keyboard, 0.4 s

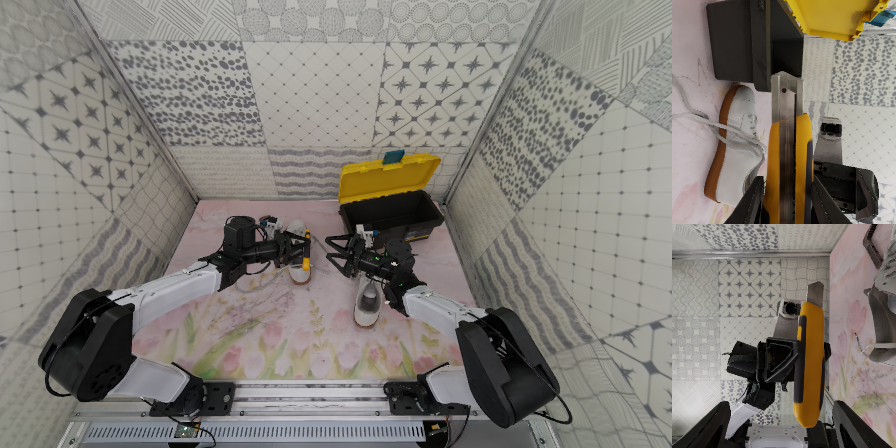R -10 553 361, -92 2 38, 1 100 -2, 78. L -89 586 395, 88 30 37, 29 -95 9, 33. Camera 800, 0 78 63, 100 -1 0

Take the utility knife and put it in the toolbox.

L> d8 r2 w16 q1 l5 x33
